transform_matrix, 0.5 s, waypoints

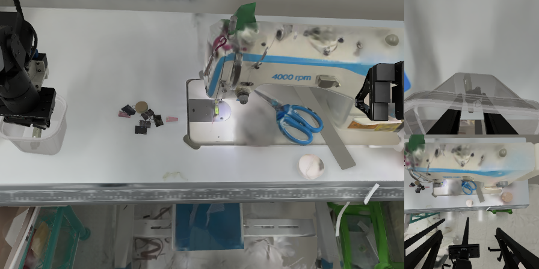R 277 -300 320, 46 -1 -89, -1 -100 0, 93. L 418 263 39, 10 2 -100, -6 -100 -3, 34. Camera 5 2 691, 51 -10 -86, -4 -100 9
right matrix: 0.885 -0.012 0.465 0.277 -0.010 -1.000 -0.007 -0.300 0.465 0.002 -0.885 0.320; gripper: 0.093
left matrix: 0.994 -0.059 0.097 0.418 -0.061 -0.998 0.021 0.263 0.096 -0.027 -0.995 0.039; gripper: 0.034

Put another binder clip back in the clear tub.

left matrix: 0.959 -0.046 0.278 0.414 -0.033 -0.998 -0.051 0.167 0.280 0.040 -0.959 0.133; gripper: 0.041
